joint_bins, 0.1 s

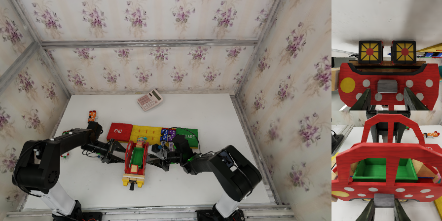R joints 33 97 31 32 -46 -24, 241 1 79, 10 92 -38, 99 -10 1, 28. L joints -6 100 54 -45 60 -90, 256 127 88, -10 -86 -49, 99 -12 1, 47. Camera -126 -59 878, 65 -2 -76, -2 -100 1

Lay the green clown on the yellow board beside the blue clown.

128 128 128 128 128 128 0 135 133 139 109 122 148 178
